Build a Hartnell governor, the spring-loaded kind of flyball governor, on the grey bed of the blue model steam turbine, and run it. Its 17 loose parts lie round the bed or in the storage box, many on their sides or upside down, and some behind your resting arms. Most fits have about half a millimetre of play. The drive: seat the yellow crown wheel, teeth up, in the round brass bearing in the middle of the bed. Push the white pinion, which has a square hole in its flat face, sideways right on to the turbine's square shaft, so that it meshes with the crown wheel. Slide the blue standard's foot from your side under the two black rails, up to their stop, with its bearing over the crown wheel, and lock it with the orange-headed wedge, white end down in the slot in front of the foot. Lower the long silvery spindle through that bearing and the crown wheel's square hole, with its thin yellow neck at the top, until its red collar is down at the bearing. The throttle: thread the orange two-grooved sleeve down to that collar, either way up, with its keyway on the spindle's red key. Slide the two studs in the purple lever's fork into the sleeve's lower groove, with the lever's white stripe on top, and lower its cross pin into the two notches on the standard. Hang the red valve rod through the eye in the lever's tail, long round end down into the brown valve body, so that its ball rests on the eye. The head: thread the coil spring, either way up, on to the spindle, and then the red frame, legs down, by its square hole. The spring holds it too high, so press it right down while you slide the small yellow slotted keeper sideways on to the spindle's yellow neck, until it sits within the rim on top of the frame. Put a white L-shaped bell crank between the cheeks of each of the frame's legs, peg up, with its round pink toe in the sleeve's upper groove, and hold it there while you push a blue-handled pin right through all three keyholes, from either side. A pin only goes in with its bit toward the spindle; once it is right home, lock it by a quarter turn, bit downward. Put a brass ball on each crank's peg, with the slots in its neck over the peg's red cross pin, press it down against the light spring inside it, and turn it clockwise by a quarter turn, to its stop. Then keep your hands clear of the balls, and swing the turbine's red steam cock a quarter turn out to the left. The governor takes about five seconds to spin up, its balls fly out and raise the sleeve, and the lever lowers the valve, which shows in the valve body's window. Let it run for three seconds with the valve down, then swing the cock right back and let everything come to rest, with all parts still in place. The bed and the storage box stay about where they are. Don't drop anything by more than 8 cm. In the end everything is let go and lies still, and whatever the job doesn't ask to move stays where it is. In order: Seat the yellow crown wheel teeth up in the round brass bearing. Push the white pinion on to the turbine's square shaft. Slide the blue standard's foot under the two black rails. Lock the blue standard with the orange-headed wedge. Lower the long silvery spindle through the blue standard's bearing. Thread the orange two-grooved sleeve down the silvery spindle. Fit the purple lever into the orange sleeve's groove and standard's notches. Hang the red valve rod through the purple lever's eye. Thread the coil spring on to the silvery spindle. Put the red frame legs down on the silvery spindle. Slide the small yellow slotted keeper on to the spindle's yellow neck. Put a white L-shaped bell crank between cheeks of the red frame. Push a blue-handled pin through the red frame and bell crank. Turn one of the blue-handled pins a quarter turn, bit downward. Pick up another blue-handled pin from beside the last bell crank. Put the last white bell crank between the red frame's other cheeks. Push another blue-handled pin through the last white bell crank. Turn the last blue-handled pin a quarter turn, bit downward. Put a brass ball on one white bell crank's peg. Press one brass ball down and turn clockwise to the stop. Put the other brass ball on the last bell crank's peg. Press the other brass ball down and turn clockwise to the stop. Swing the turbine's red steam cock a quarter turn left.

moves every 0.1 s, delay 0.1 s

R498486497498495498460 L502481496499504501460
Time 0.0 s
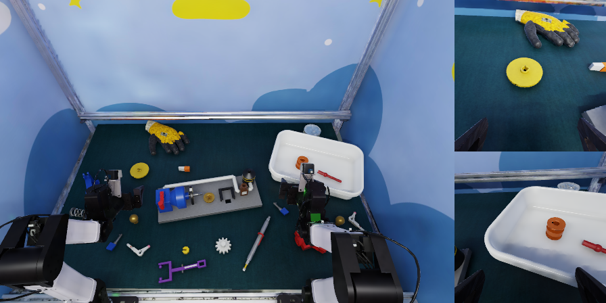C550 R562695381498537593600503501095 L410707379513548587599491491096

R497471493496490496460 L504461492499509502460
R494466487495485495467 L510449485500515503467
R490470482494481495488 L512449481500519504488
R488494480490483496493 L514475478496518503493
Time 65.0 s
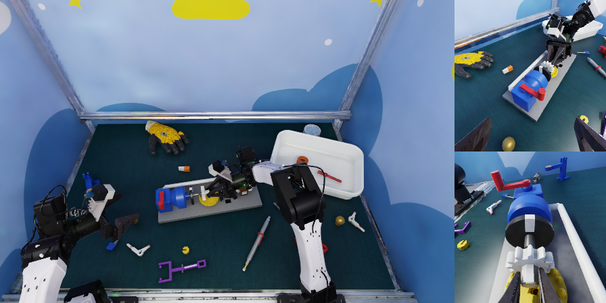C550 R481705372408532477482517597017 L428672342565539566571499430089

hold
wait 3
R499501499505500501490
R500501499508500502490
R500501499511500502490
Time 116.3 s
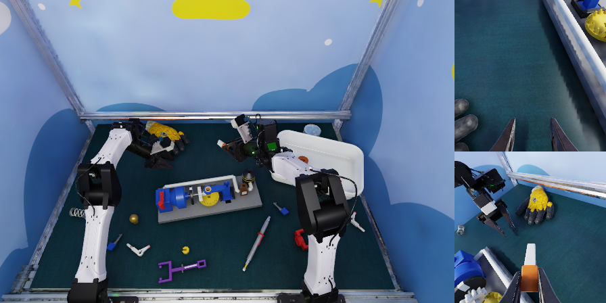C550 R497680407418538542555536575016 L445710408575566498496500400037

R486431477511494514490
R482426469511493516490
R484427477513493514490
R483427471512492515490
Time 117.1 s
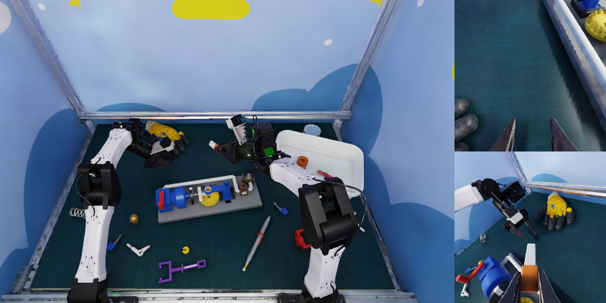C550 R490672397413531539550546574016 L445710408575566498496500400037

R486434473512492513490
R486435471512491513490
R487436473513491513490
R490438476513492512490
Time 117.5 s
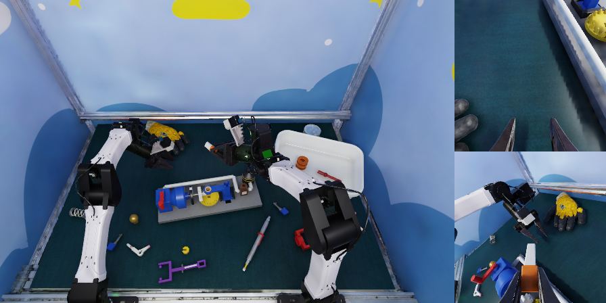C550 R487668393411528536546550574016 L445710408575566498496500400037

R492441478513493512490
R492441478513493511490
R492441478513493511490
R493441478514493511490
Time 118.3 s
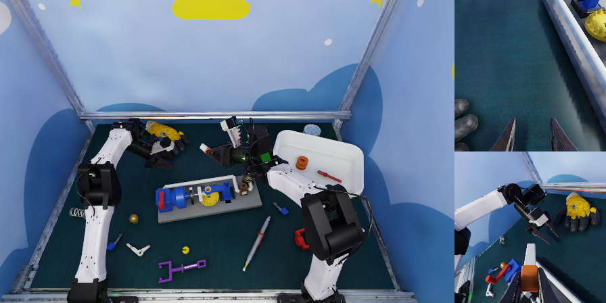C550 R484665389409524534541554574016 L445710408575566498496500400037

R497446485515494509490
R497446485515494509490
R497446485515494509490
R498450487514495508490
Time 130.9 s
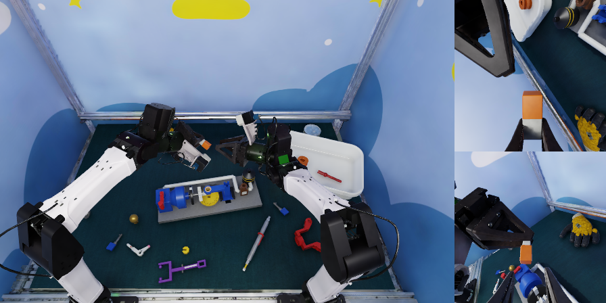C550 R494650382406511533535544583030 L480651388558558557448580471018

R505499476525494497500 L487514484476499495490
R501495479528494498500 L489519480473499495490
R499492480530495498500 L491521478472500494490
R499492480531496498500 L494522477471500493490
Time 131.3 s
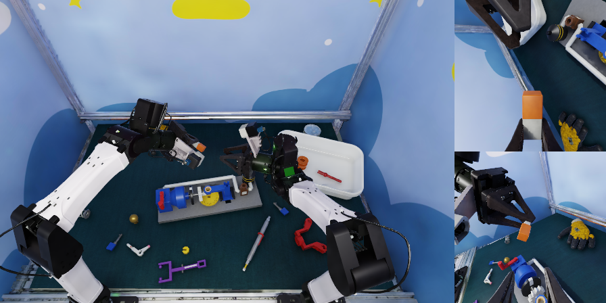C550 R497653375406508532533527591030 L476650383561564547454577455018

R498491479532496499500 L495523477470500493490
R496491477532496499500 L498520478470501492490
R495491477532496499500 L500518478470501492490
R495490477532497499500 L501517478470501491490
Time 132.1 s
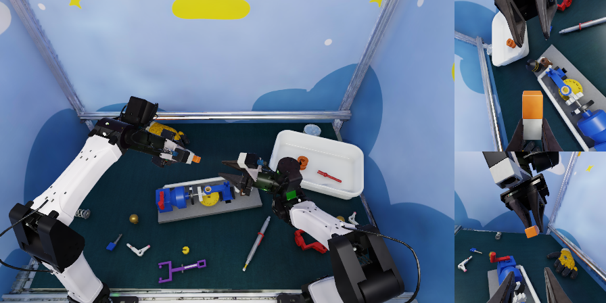C550 R496652362404495527528476593030 L473652371572566519466558426018

R491495490516500500500 L505510490482502493490
R493496492514501500500 L504510492484502494490
R494495497510502500500 L505509492484502493490
R493496501506502500500 L505508491484502492490
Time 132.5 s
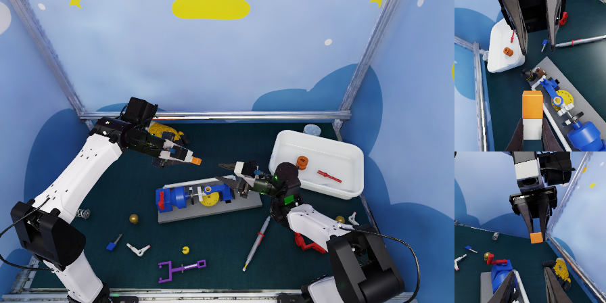C550 R494651358403491524526462589031 L474652368577563511469551420018

R492497503503502500500 L506508491484503492490
R492497505 L506509492484503492490
R495497506 L504512494486502495490
R497497506 L502513497488502497490
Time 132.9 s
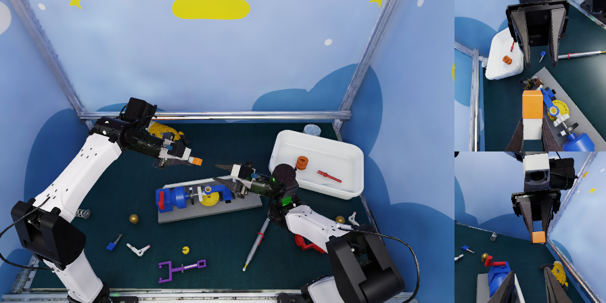C550 R492650357404490524526459587031 L476650366582558505471547417018

R497498506 L501514499490501498490
R497498506 L501515500491501499490
R497498506 L501514500492501500490
R497498506 L501515501492501500490
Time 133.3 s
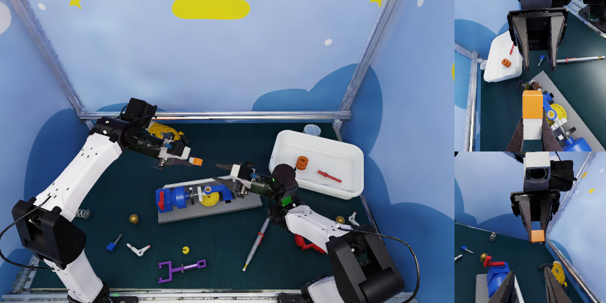C550 R492650358404490525527459587031 L476650365583556502472545415018

R497499505 L500513501494501500490
R498502504 L500508500496501500490
R499503502 L499502498
R500503501 L500500498
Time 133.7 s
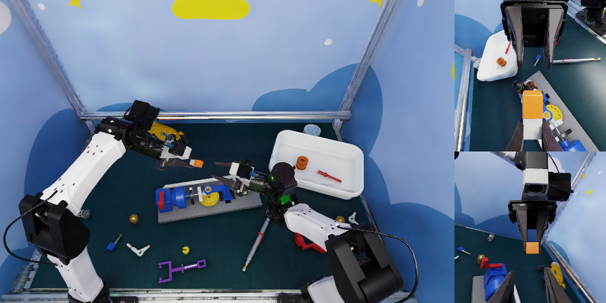C550 R491649359404489526528458586031 L476653366583556498472540413018

hold
hold
hold
hold
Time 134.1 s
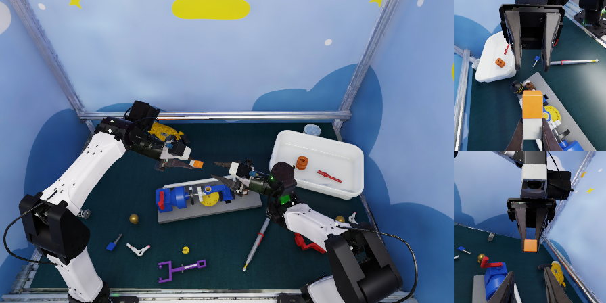C550 R491650359404490526528459587031 L476653365583556497471539412018

hold
hold
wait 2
R491497502
R484495505501500501500
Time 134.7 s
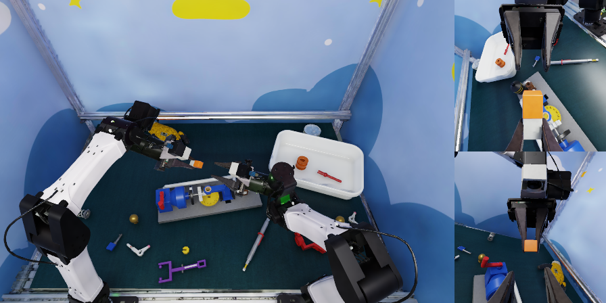C550 R491650359404490526528459587031 L476653365583556497471539413018

R484495505
R486497506
R488498506
R487497506
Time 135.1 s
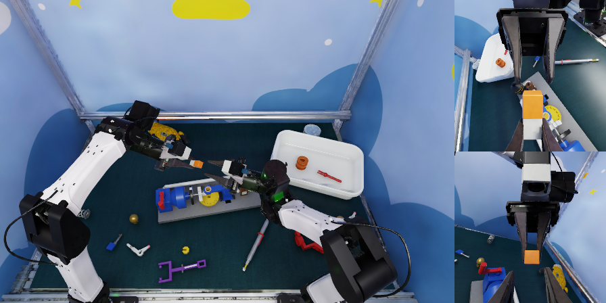C550 R486648360404489525527458587031 L476653365583556498471539413018

R491499504
R493500504
R494500504
R492499504
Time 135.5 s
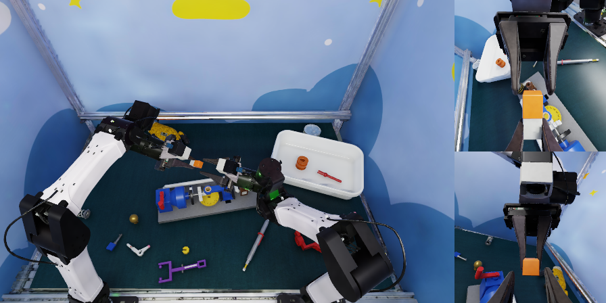C550 R483648361404489525527458587031 L476653365583556498471539413018

R491499504
R491499503
R493500503
R496500502
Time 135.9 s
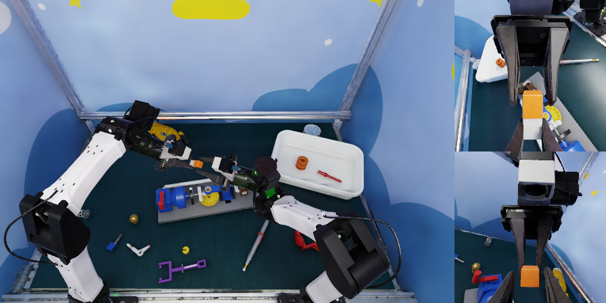C550 R480647362404489525527458587031 L476653365583556498471539413018

R499501502
hold
hold
R499500501500500501469
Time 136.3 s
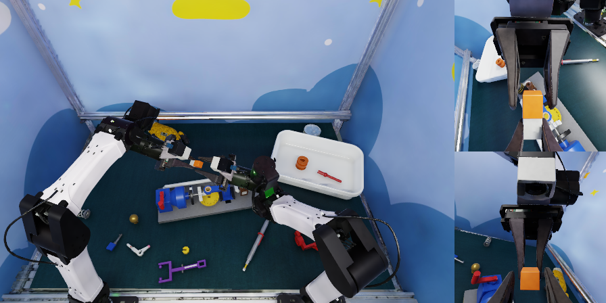C550 R479648362404489525528458587031 L476653365583556498471539413018

R499500501500500501469
R500499501500500501482
R500499500500500501482
R500499500500500501482
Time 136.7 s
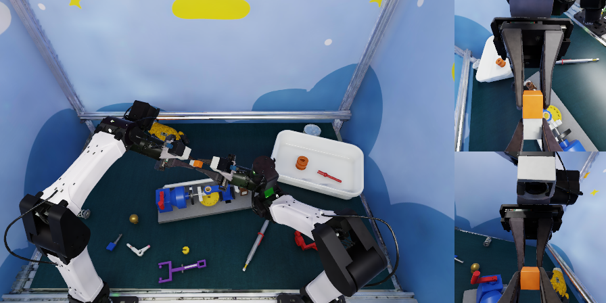C550 R479648362404489525528458587018 L476653366583556498471540413018

hold
hold
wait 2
L501499499500500500516
L501500499500500500516
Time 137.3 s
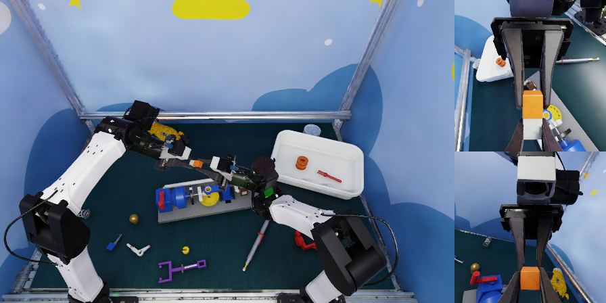C550 R479648362404489525528458587018 L476653366583556498471540413018

L500500499500500500514
hold
hold
hold
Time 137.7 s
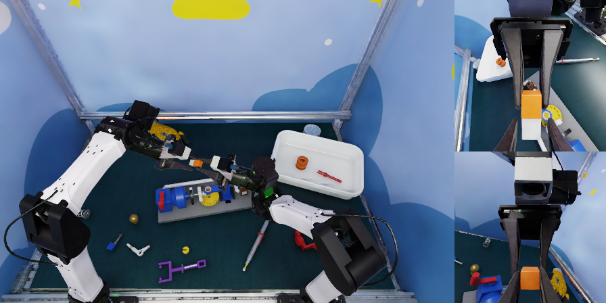C550 R479648363404488526528459587018 L476653366583556498471540413032

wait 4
L491494500
L481488500
L473482499
L469481499
L465488493495495499500
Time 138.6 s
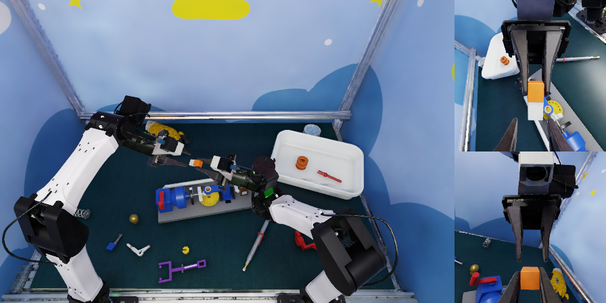C550 R479648363404488526528459587018 L471648367583556501473542413032

L462495489491489499500
L471500489491491499500
R496510498492500497490 L473495485493488498500
R493520497485500494490 L474495484493485496500
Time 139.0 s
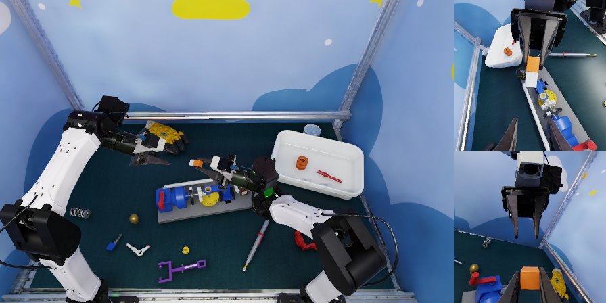C550 R479648362404488526528459587018 L459646366583556507482538409032

R490529496478501491490 L470500481491481495500
R491532497475502490490 L468499485493478494500
R494532497474503490490 L472502486494478494500
R495530496474504490490 L474506487493478493500
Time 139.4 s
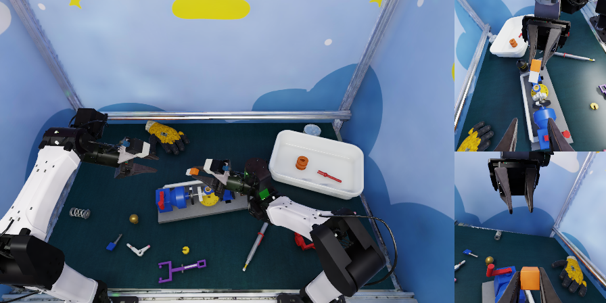C550 R475657360403501525524472593018 L450647359582554518502530405032

R497528494474505489490 L476510488493478492500
R498527492475505489490 L476513488493477492500
R500525491475506488490 L478516487494477491500
R502525490476506488490 L478516488495478491500
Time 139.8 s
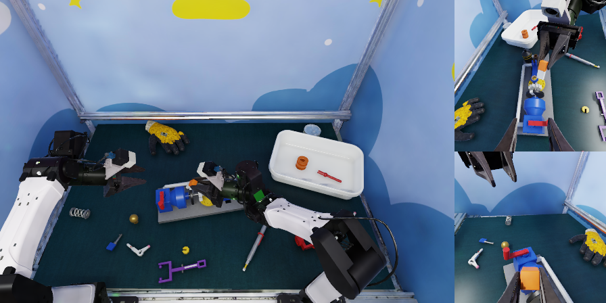C550 R474668358405520526525493597018 L442652353579551533526521406032

R504525488476507488490 L479519489495478490500
R506526486477507487490 L480522490495478490500
R508525485477508487490 L481526490495478489500
R509524484478508486490 L482527490496478489500
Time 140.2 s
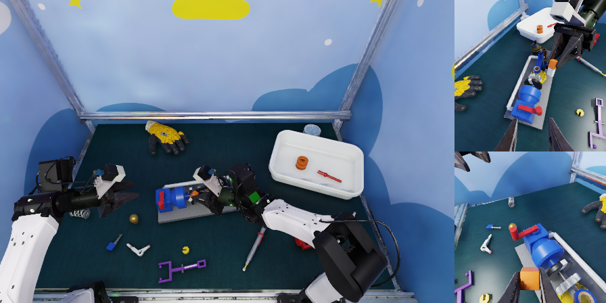C550 R474679354411538524530511595018 L435660346574547548549511414032

R512522484479509486490 L482529492497478489500
R514521483479510485490 L482531493497478489500
R517520483480511485490 L486519499499485492500
R519519484481512484490 L490507504500491496500
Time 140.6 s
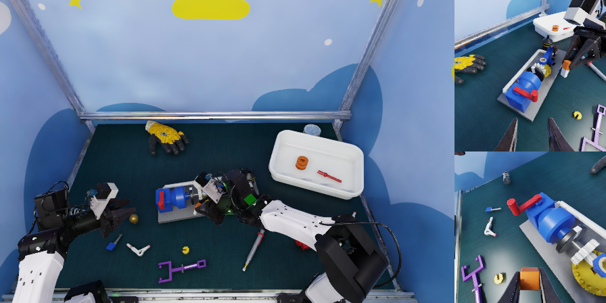C550 R477688348420556520539524589018 L431671340568541561567500426032

R522518485482513484490 L494497508502496499500
R524517486483514483490 L496499507
R527514490485517484490 L497500505
R528511493487519484490 L497501504
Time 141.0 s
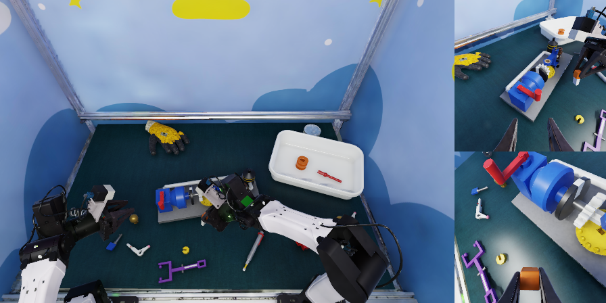C550 R483696344433572518553530579018 L429671341566539564570499429032

R529506503491522486490 L497502503
R528501512494524488490 L498503502
R526495525499526492490 L498503501
R523490534502527496490
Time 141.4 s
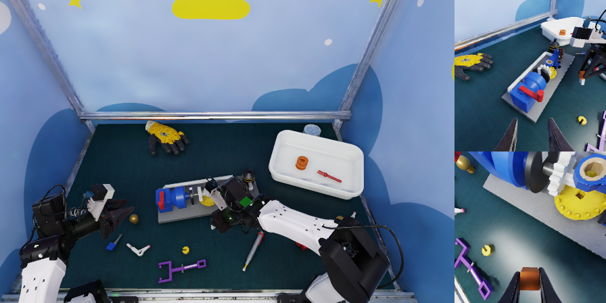C550 R490700344448582522571527565018 L429671342565538565571499429032

R521487540505528499490
R522486545507529501490
R521487546509528502490
R519487546510527503490
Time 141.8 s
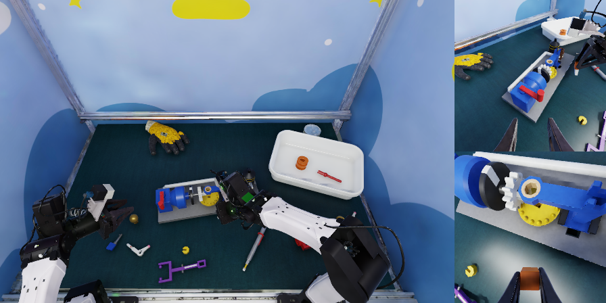C550 R496698353457582537585523547018 L429671342565539565571499430032

R514489536508521503490
R513497532507519503490
R512503528506517503490
R513507526506516503490
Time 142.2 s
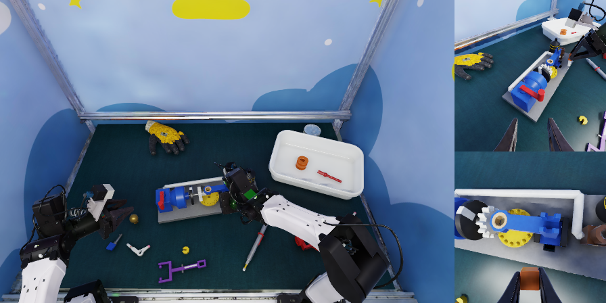C550 R499697362463578550592523532018 L429671342565539566571499430032

R514510521504514502490
R511511515503510501490
R507509512502507501490
R506510509502505501490
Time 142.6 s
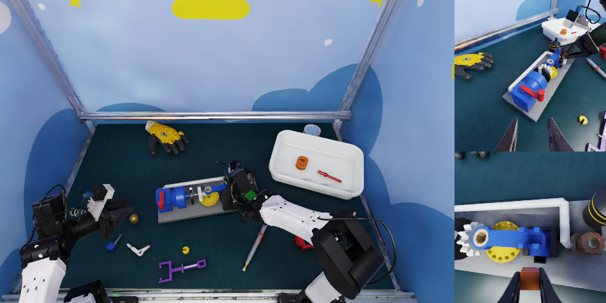C550 R501700367467576556594523524018 L429671342565539566571500430032

R506510507501504500490
R506511506501504500490
R506511506500504500490
R506509505500504500490
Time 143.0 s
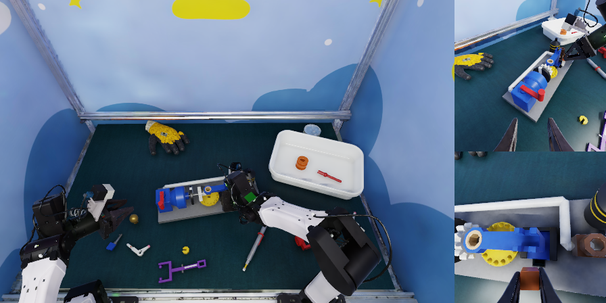C550 R501702367467575557594523523018 L429671342565539566571500430032

R506506505500504500490
R506504505500504500490
R506503505500504500490
R506504504500504499490
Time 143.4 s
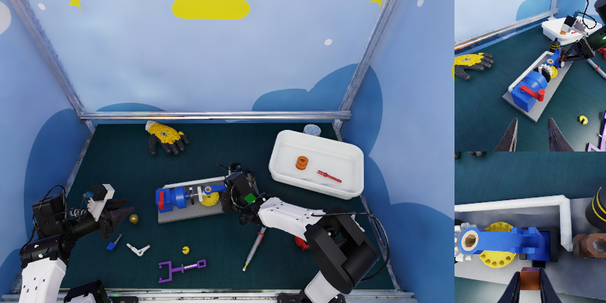C550 R501703368467575558594524523018 L429671342565539566571500430032

R507504504500504499490
R506504503
R505502502
R502501501
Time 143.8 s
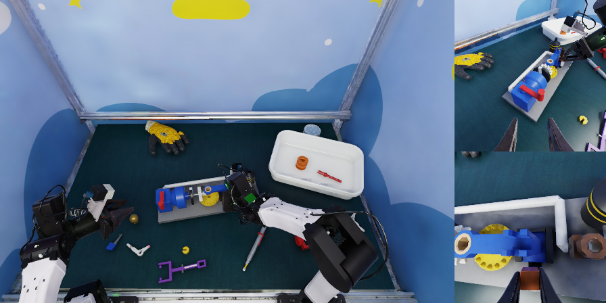C550 R502704368469575558595523520018 L429671342565539565571500430032

hold
hold
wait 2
R499500501502500501490
R499501502503500501490
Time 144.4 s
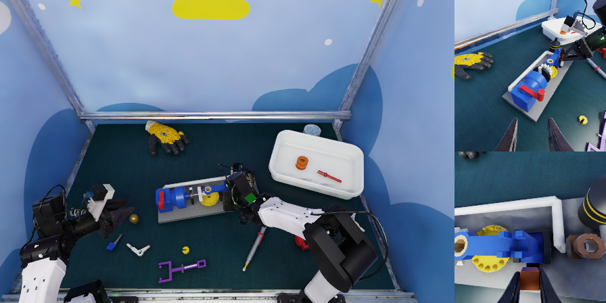C550 R503704369470575559595523519018 L429672342565539565571500430032

R499502501
R498501502
R498500502
R498501501
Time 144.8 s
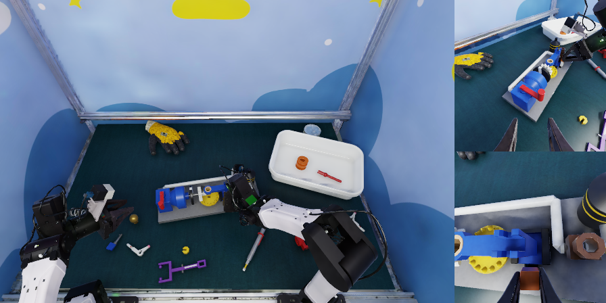C550 R503705369470574560595523519018 L429672342565539565571500430032

hold
hold
hold
hold
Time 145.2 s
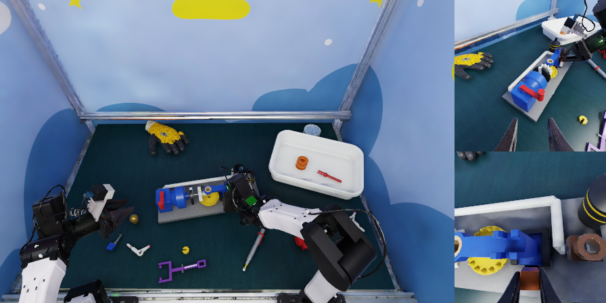C550 R503706369469573561595524519018 L429672342565539565571500430032

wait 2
R499499502
R499498503
R499498504501500500490
R498496505
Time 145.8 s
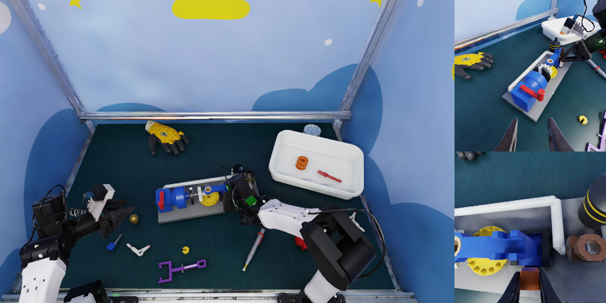C550 R503706369470573561595524519018 L429672342565539565571500430032

R498495505
R498495505
R498496504
R498497504
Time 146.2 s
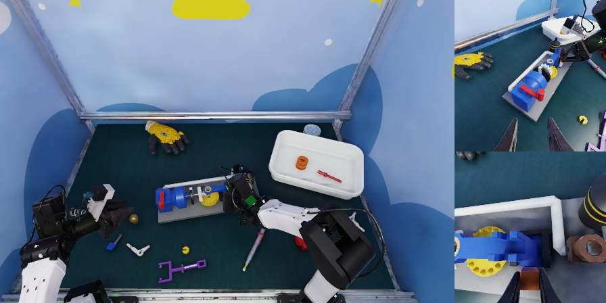C550 R503706369470573561595524519018 L429672342565539565571500430032

R498498504
R498500503
R499499503
R499498503
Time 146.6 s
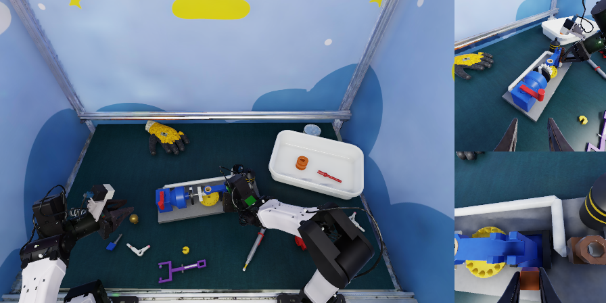C550 R503707370470573561595524519018 L429672342565539565571500430032

R499498502
R499497502
R499498502
R499498502
R499498502
R499498502
R499497502
R499498502
R499498502
R499498502
R499498502
R499498502
R499498502
R499498502
R499497502
R499497502
R499498502
R499498502
R499497502
R499497502
R499498502
R499497502
R499498502
R499498500
R499499499
R499500498
R499501497499500500490
R499501497
R499501497
R501501497500500496490
R502502498501500492490
R501503498502500488490
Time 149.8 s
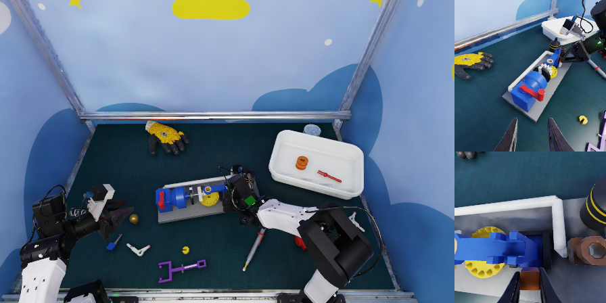C550 R503707370470573561595523520018 L429672342565539565571500430032

R502503498503501484490
R501503498503501481490
R500504498503501481490
R501506498502501485490
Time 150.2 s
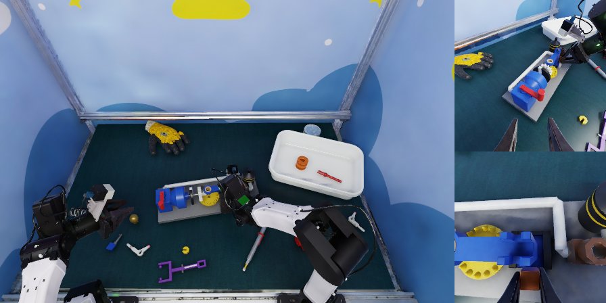C550 R502707370479575562597510521018 L429672342565539565571500430032

R502507498502501491490
R503508497501501494490
R504510496499500495490
R504510496499500496490
